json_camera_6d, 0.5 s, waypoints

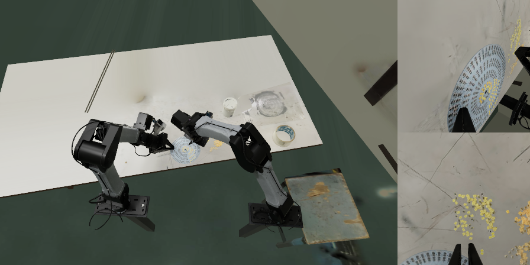R 7 25 1096, 15 16 98, 85 47 -21, 10. L -123 68 1084, 70 28 65, 71 -35 -61, 0. Camera 1000, 2 -48 -88
{"right": {"position": [0.007, 0.025, 1.096], "rotation": [0.496, -0.866, 0.062, 0.855, 0.474, -0.212], "gripper": 0.010}, "left": {"position": [-0.123, 0.068, 1.084], "rotation": [-0.056, -0.894, 0.445, 0.709, -0.350, -0.613], "gripper": 0.000}}

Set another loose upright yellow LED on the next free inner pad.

{"right": {"position": [0.011, 0.034, 1.104], "rotation": [0.481, -0.874, 0.064, 0.858, 0.454, -0.241], "gripper": 0.010}, "left": {"position": [-0.123, 0.069, 1.084], "rotation": [-0.059, -0.895, 0.442, 0.715, -0.346, -0.607], "gripper": 0.000}}
